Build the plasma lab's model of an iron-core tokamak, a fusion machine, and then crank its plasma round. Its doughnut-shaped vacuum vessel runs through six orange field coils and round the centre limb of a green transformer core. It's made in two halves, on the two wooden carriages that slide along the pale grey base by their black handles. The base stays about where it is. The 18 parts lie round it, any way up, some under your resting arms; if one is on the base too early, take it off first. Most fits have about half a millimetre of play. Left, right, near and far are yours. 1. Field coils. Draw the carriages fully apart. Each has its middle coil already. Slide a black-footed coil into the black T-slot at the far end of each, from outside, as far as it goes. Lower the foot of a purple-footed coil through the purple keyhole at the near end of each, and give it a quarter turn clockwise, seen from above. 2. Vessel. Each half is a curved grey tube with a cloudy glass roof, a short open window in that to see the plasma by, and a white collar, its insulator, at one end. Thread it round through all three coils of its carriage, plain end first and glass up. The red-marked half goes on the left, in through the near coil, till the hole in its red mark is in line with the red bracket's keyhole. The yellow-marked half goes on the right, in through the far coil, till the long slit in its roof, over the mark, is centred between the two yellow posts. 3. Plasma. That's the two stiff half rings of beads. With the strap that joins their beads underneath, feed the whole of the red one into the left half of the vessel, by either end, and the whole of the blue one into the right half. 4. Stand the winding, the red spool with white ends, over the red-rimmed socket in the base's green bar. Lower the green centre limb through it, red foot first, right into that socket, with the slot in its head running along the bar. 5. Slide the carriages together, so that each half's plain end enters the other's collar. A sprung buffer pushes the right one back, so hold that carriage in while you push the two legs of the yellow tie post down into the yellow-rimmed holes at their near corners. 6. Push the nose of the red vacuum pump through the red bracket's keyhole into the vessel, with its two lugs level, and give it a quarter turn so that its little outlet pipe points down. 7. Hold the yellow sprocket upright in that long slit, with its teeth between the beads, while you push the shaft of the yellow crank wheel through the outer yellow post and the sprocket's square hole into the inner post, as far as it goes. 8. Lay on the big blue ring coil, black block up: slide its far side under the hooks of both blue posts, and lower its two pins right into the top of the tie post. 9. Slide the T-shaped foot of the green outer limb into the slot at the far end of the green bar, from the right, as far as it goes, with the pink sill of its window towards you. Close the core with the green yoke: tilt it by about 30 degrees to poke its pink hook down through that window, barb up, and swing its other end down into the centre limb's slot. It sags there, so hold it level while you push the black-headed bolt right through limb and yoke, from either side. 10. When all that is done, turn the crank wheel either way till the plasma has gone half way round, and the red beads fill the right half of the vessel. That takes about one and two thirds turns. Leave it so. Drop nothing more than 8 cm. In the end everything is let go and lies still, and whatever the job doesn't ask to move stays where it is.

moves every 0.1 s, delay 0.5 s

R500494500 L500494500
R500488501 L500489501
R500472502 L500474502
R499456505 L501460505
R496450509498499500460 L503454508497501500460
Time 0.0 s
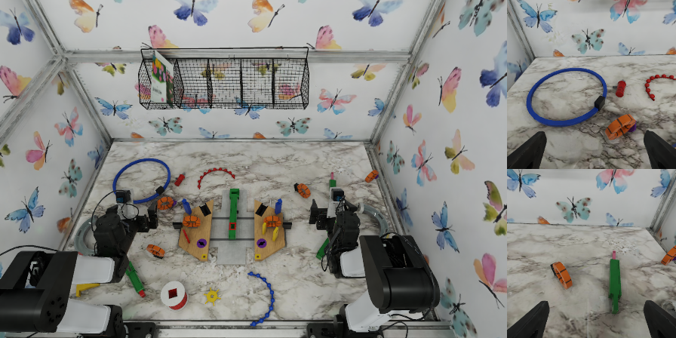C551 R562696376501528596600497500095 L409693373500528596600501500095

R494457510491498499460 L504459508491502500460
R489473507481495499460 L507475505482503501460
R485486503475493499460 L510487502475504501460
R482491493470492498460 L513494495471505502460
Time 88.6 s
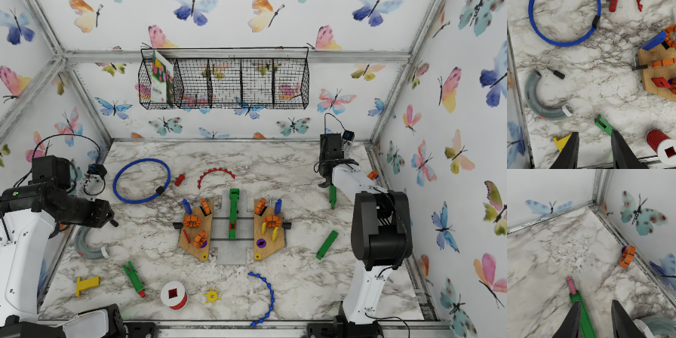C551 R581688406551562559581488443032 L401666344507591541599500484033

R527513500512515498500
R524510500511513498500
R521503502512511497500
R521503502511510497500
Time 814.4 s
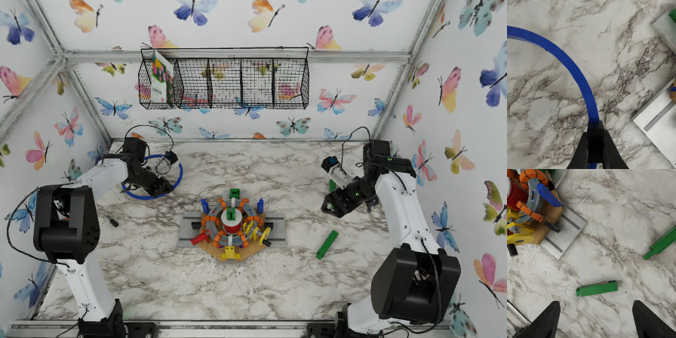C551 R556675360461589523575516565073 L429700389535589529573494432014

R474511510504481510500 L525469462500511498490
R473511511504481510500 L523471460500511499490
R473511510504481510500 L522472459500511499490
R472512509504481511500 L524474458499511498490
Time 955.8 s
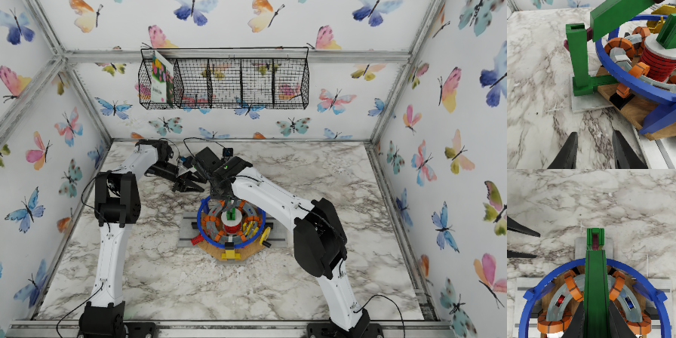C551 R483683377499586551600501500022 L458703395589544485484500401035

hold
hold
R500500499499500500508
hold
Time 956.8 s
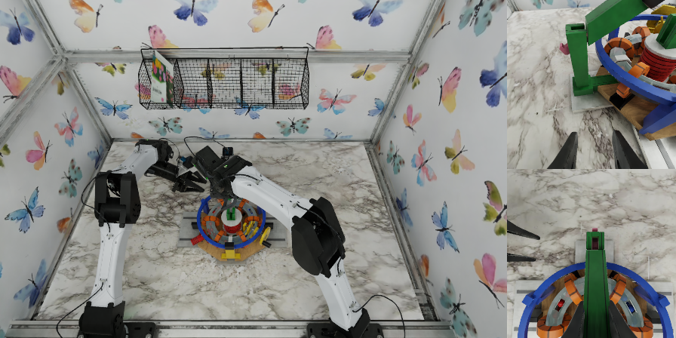C551 R483684378499586551600501500022 L458703395589544485484500401035

hold
R500502498499500500500
R501504498498500500500
R501506496497500500500
R500508495496500500500
R501511494495501499500
R501513493494501499500
R501515492493500499500
R501517491493500499500
R501518490492500499500
R501519490491500499500
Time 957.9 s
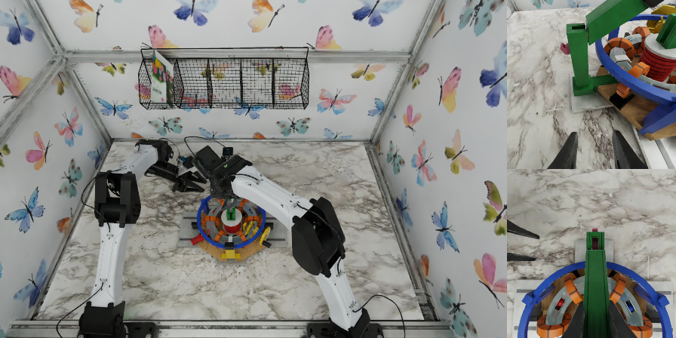C551 R483684378499587550600501501022 L458703395589544485484500401035

R501520490490500499500
R501520490490500499500
R501518490491500499500
R501517490492500499500
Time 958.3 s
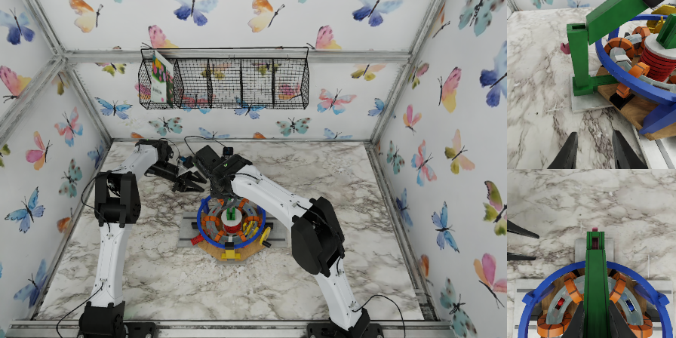C551 R483684378499587549600501500022 L458703395589544485484500401035

R501513492494500499500
R501510493495501499500
R501508494497501499500
R501506496
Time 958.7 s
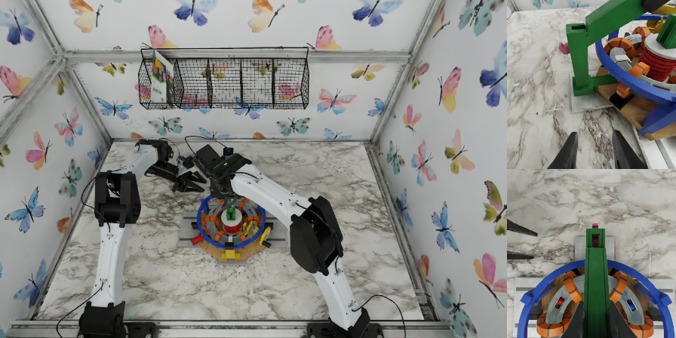C551 R483686377499589545600501500022 L458703395589544485484500401035

R502503498
R502502499
R502502499
R502502499
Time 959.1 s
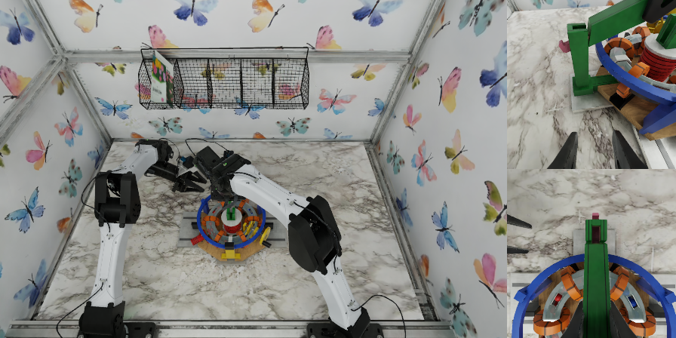C551 R483688376499591542600501500022 L458703395589544485484500401035

R502502500
R502502500
R502502499
R502501499
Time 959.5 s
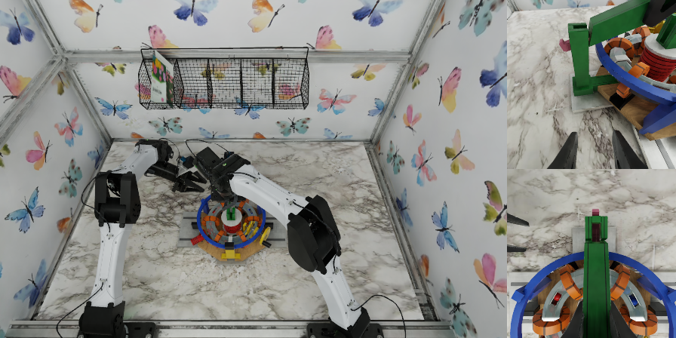C551 R483689376500591541600501499022 L458703395589544485484500401035

hold
hold
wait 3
R500498501
R500498501
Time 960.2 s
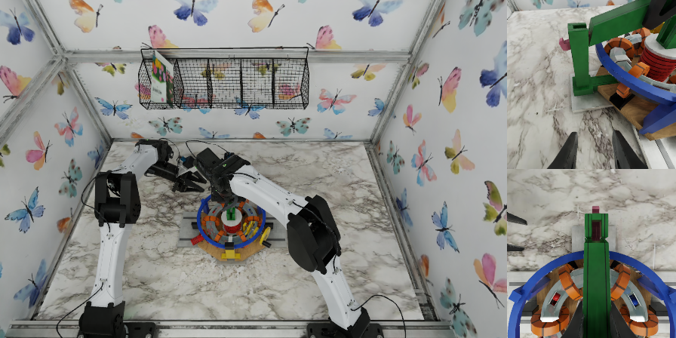C551 R483690375500591540600501499022 L458703395589544485484500401035

R500498501
R500498501
R500498501
R500498501
R499501501499500500500
R498503500
R498504500
R498505499497500500500
R498506499497500500500
R498507499496500500500
R497508498496500500500
R497509498495500500500
R497509497495499501500
R497510497495499501500
R497509497495500501500
R497510497495500501500
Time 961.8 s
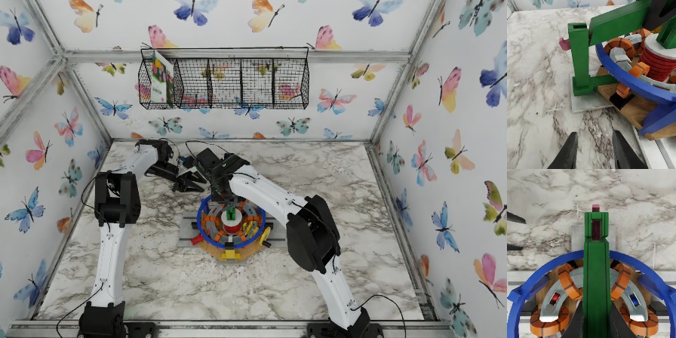C551 R483690375500592540600500499022 L458703395589544485484500401035

R497509497495500501500
R497508498495500501500
R497507498496500501500
R497506498497500501500
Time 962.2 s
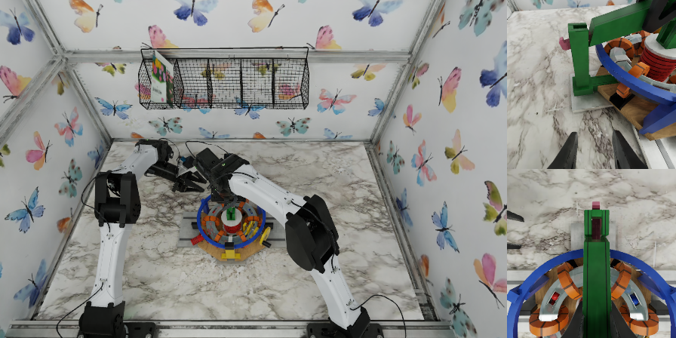C551 R483691375500592538600500499022 L458703395589544485484500401035

R497506498
R497504499
R497503499
R498501500
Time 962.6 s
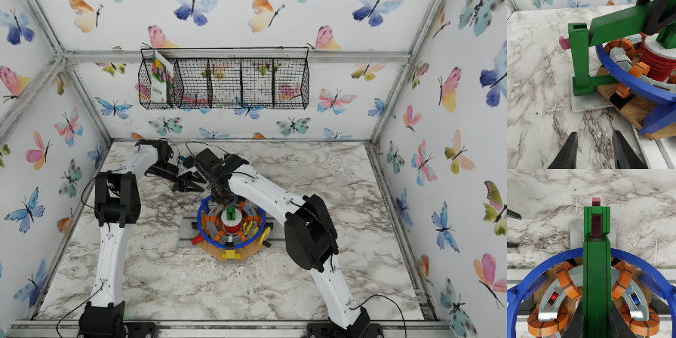C551 R483691375501593536600499499022 L458703395589544485484500401035

R498500500
R498499500
R499498501
R500498502
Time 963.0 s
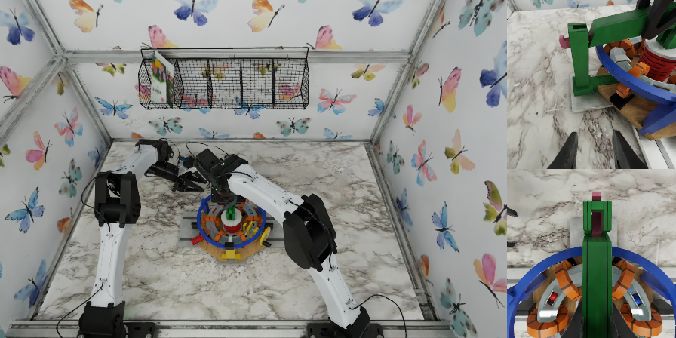C551 R483693374501594535600500499022 L458703395589544485484500401035

R500498502
R500498501
R500498501
R501498501
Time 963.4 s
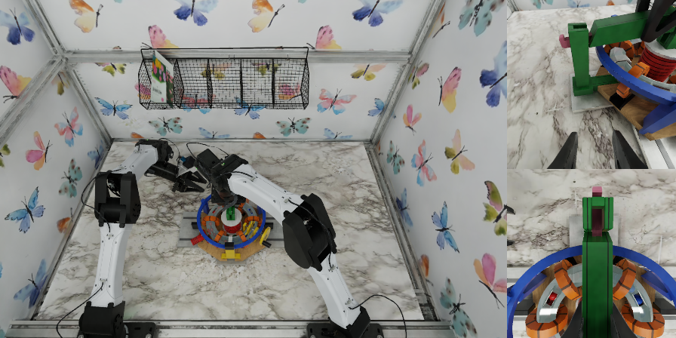C551 R483693374500594533600500499022 L458703395589544485484500401035

R501498501
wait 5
R500501500500499500500
R500503500
R500504499499499501500
R500505499
R500506499
R500505498498499500500
R500505497
R500505497
R500505497497499500500
R500506497497499500500
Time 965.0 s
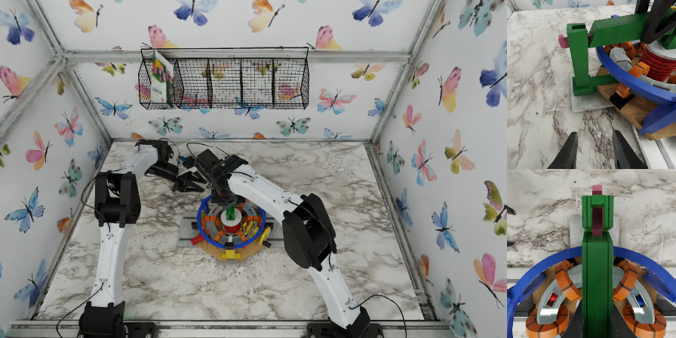C551 R483694374500594534600500499022 L458703395589544485484500401035

R500505497497499500500
R500505497497499499500
R500505497
R499505498
R499504499
R499503499
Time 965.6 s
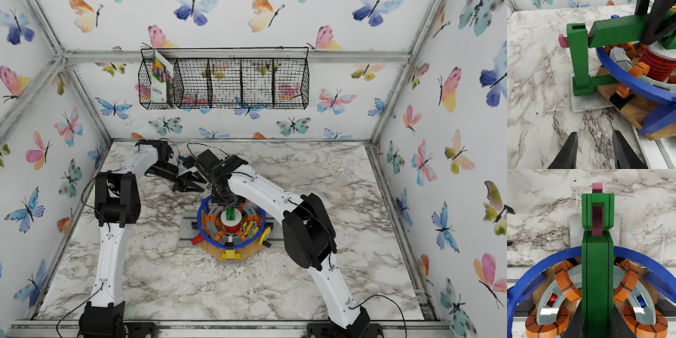C551 R483694374500594533600501499022 L458703395589544485484500401035

R499502499
R499502499
hold
hold
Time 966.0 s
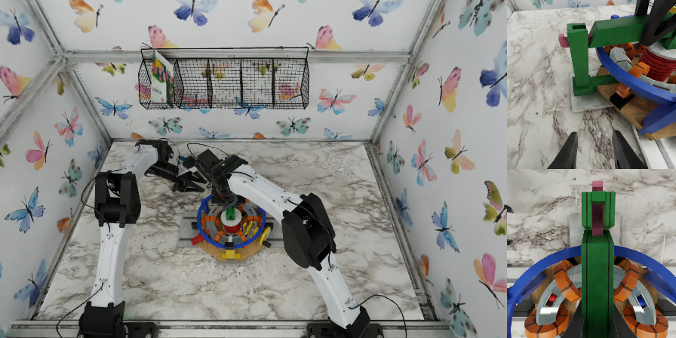C551 R483695374500595532600501499022 L458703395589544485484500401035

hold
hold
hold
hold
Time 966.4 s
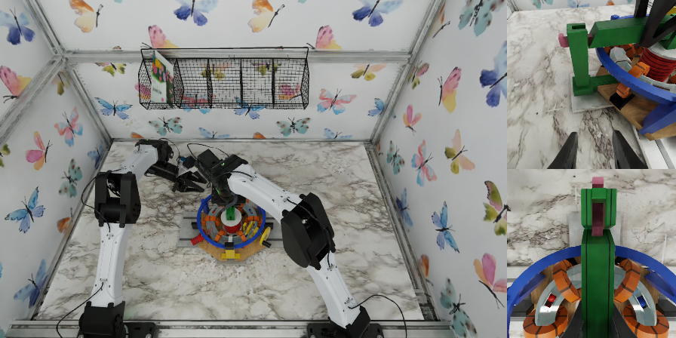C551 R483695374500595531600500499022 L458703395589544485484500401035

R500501500
R501501499
R501502499
R502502499
R502502499
R502502499
R502502499
R502501499
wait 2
R500497500
R500497500
R500497500
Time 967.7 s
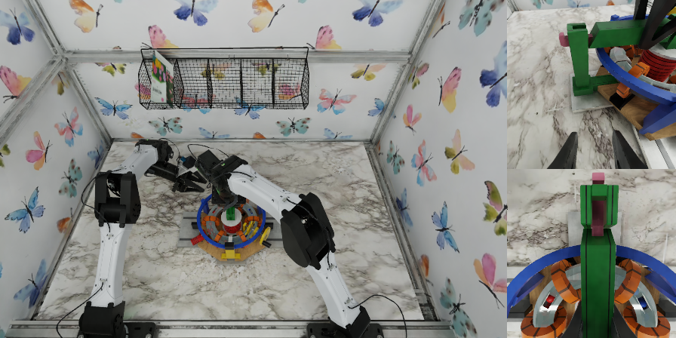C551 R483696374500595530600500499022 L458703395589544485484500401035

R500497500
R500497500
R500497500
R500497500
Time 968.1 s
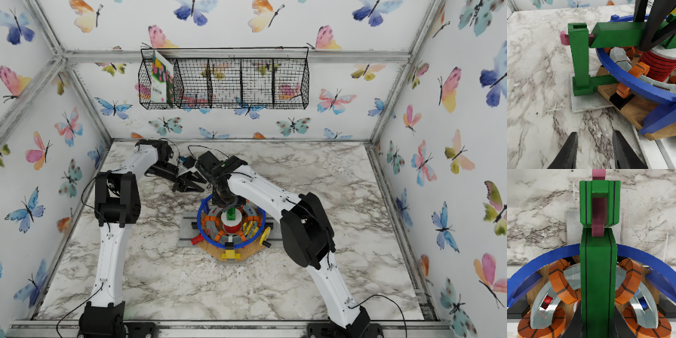C551 R483697374500595530600500499022 L458703395589544485484500401035

R500497500
R500497500
R500497500
R500497500
R500497500
R500497500
R500497500
R499497500
R499497501
R500497501
R499497501
R499497501
R499497501
R499498501 L500501497499500502500
R499498501 L499502495497500504500
R499498501 L497504490493499510500
R499498501 L495504487491498515500
R500498501 L492503483489496520500
L492497483490495523500
R500498501 L491492485492494524500
L489492486492493525500
L486497485492492526500
L484500485492491526500
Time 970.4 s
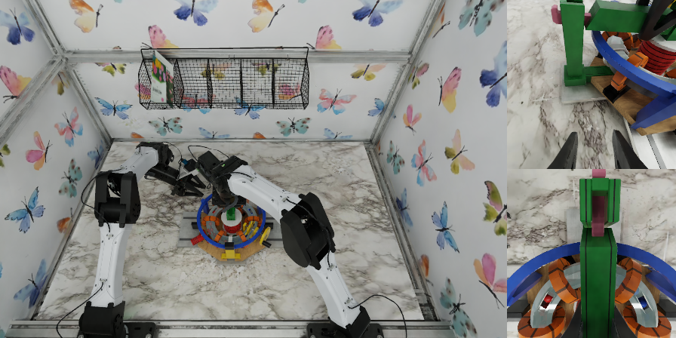C551 R483697373500596530600500499022 L456709391584551481486485402035

L482500485493490527500
L481498486495489527500
L479496486496488527500
L478495487498487527500
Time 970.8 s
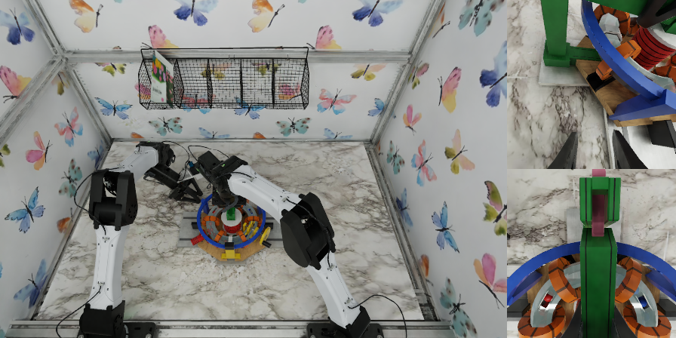C551 R483697373500596529600500500022 L454709385573564478494473404035

L477495488499487527500
L476496489500486527500
L475495489501485527500
L473495489502484527500
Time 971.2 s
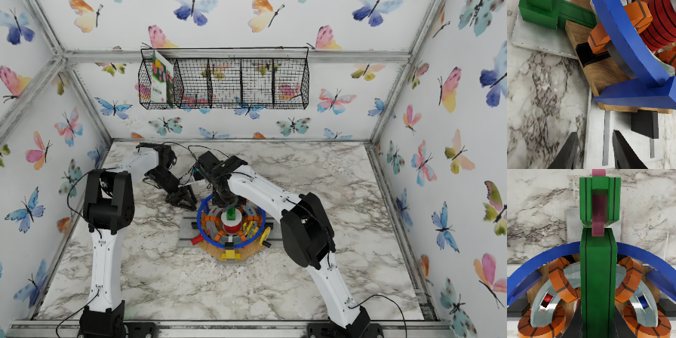C551 R483697373500596529600500500022 L448712377555579474513462408035

L472493490504484526500
L472492492505484526500
L471492492507483526500
L471491492508483526500
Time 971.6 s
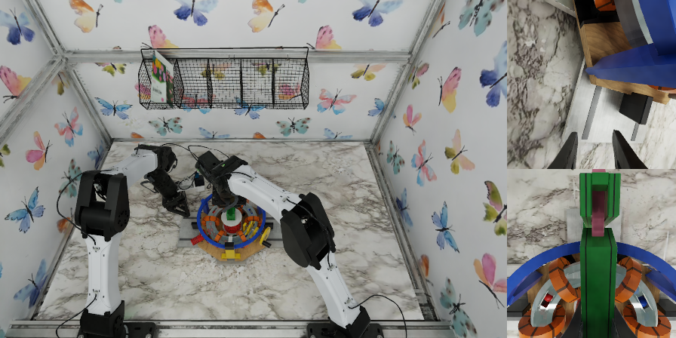C551 R483697373500596529600500500022 L442712372540588475530462413035

L470490492509482526500
L469489494510482526500
L469489494512482525500
L468488494513482525500
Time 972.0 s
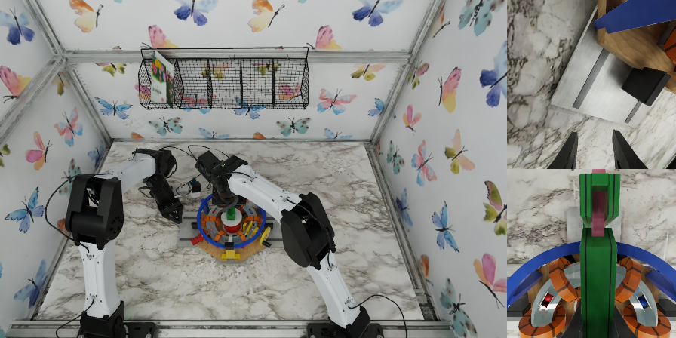C551 R483697373500596529600500500022 L434712366518596478553471420035

L468487494515482524500
L468485496516482524500
L469485496517482524500
L469484497518482523500
